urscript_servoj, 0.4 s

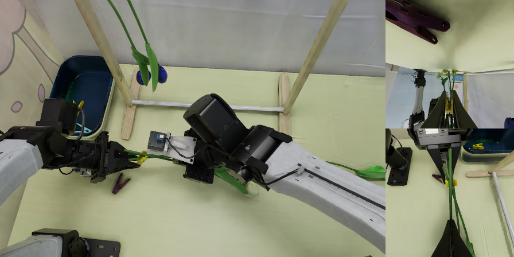R joints 53 100 71 -26 -21 -28, 215 82 118, 2 65 -76, 100 -4 -1, 3. L joints 3 77 38 -46 52 -100, 212 188 85, 9 -78 -62, 99 16 -5, 14. Camera 60 -2 715, 36 9 -93, 10 -99 -6
servoj([0.9298, 1.7510, 1.2438, -0.4590, -0.3727, -0.4845]) # right
rq_move(247) # right
servoj([0.0492, 1.3479, 0.6597, -0.7961, 0.9089, -1.7525]) # left
rq_move(217) # left

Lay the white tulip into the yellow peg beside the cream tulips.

servoj([0.9291, 1.7852, 1.2456, -0.4485, -0.3804, -0.4795]) # right
rq_move(255) # right
rq_move(232) # left
